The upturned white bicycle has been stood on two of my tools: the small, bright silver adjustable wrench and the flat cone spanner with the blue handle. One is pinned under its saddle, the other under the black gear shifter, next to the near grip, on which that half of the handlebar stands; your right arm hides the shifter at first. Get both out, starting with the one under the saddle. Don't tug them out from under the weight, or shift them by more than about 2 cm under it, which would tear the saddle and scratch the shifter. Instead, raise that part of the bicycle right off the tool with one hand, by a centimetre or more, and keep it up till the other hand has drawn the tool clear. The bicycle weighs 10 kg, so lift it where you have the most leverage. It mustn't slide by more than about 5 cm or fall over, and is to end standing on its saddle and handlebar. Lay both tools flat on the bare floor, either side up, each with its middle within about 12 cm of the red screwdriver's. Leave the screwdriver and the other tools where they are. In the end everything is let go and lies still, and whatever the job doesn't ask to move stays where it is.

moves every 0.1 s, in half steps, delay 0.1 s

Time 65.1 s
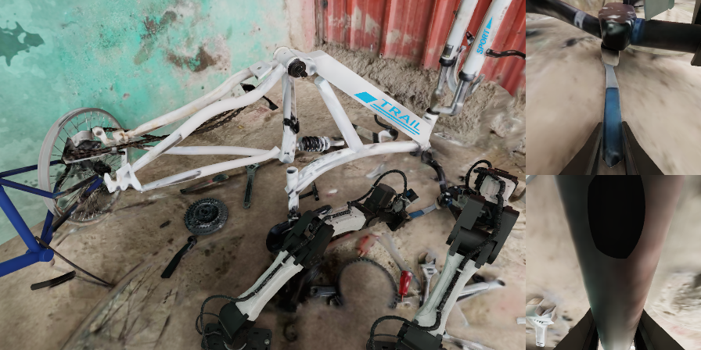C545 R635735387499600497600501504034 L600740413582553522526500404025

R503488507 L466582487486496522492
R503480507 L467582488487496523490
R503480507 L468580486487496523490
R503480507 L468580486486496522490
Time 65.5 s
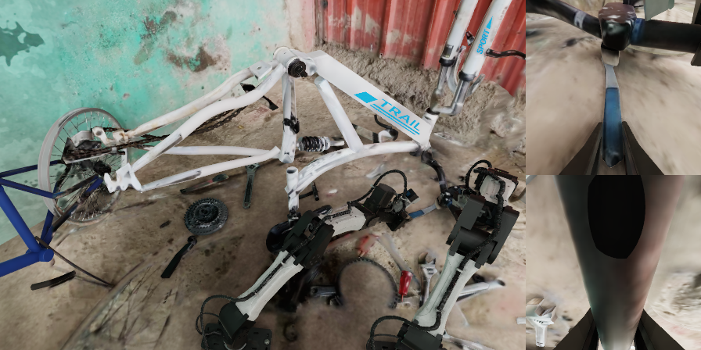C545 R635735387499600497600501504034 L600740413582553522526500404025

R503482507 L473562489489498517490
R503480507 L478548493493498514490
R503482507 L482538495492498512490
R503482507 L485528497493498510490
R504482505 L487522498496498509490
R503482507 L488516499497498508490
R503482507 L490510501497498505490
R503482507 L492504502
R503482507 L492502502498498503490
R503482507 L495496504
R503482507 L495496504499498502490
R503482507 L495496504
R503482507 L495496504
R503482507 L495496504
R504482505 L495496504
R503482507 L495496504
R504482505 L496496502
R503482507 L496496502
R504482505 L497496501
R504482505 L496496502
R504482505 L497496501
R504482505 L497494501
R504482505 L497496501
R504482505 L496496502
R506472509509500494490 L500500500
R511464512513500492490 L504504498501500498490
R515446517516500487490 L503504499
R519428522520500484490
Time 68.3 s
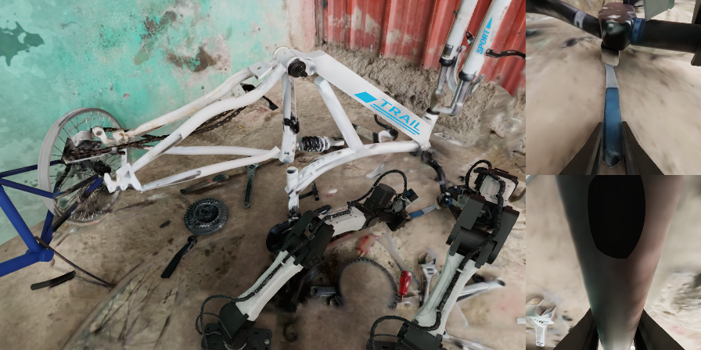C545 R635735387499600497600501504034 L600740413582553522526500404025

R518418524520500484490
R516408523520500484490
R515398524520500484490
R513388523520500484490
R513380523521500483490 L500502500
R511376524522500486490 L499500502
R508376524523500487490
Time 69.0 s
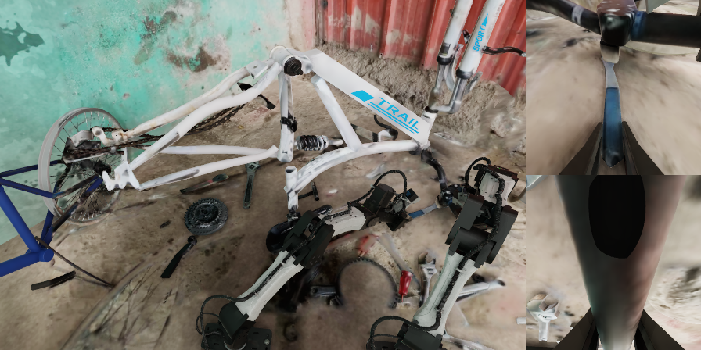C545 R634732387501600495600500504034 L600740414582553522526499404025

R507374526525498488490
R505376525527498489490
R505378525528498490490
R506390523528500490490
